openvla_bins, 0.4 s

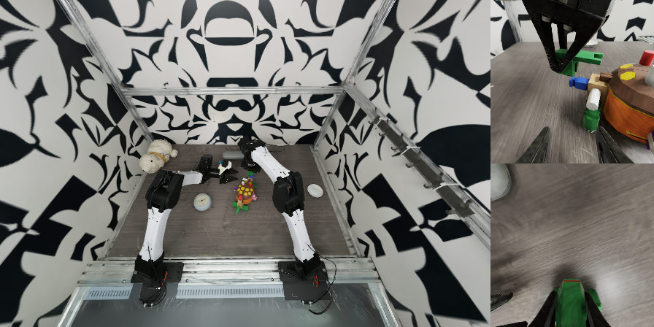R 40 36 877, 7 40 91, 94 28 -20, 26. L -55 70 896, 98 13 17, 0 78 -63, 44. Camera 801, 1 -63 -78

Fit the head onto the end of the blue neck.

128 127 127 128 128 128 0 128 128 128 128 128 128 122
